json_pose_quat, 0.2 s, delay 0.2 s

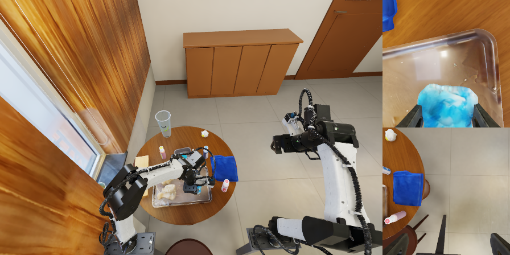R 272 -351 311, 46 2 -89, 3 -100 -1, 94. L 222 15 45, -4 -26 -97, -99 16 -1, 54. Camera -100 26 871, 66 0 -75, -3 -100 -3
{"right": {"position": [0.272, -0.351, 0.311], "rotation": [0.009, -0.972, -0.011, -0.235], "gripper": 0.094}, "left": {"position": [0.222, 0.015, 0.045], "rotation": [0.098, 0.643, -0.755, 0.088], "gripper": 0.054}}

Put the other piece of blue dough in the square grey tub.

{"left": {"position": [0.272, 0.029, 0.085], "rotation": [0.086, 0.738, -0.661, 0.100], "gripper": 0.052}}
